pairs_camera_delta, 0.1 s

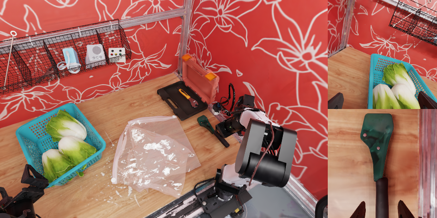R 265 99 825, -18 31 94, 88 -39 29, 42. L -435 208 519, -59 -59 55, 75 -66 11, 94. Camera 742, 1 -67 -75

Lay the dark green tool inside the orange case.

R: position x=-1 y=+10 z=+21 rotation rx=-0.2 ry=+0.1 rz=+0.0 grip=+1 | L: position x=+0 y=+0 z=+0
